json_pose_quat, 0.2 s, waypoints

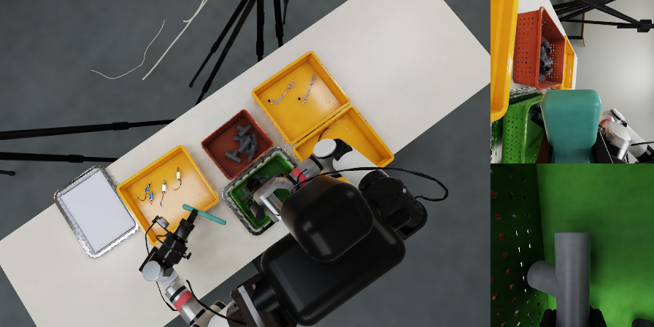R 240 21 47, 28 -3 -96, -96 -5 -28, 23. L 299 278 198, 56 -81 -17, 9 -15 98, 28. Camera 244 81 1271, 9 -6 -99, -58 -81 0
{"right": {"position": [0.240, 0.021, 0.047], "rotation": [0.087, -0.716, 0.683, -0.112], "gripper": 0.023}, "left": {"position": [0.299, 0.278, 0.198], "rotation": [0.614, 0.732, 0.223, 0.192], "gripper": 0.028}}

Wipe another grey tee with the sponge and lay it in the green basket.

{"right": {"position": [0.238, 0.023, 0.032], "rotation": [0.086, -0.718, 0.682, -0.112], "gripper": 0.018}, "left": {"gripper": 0.000}}
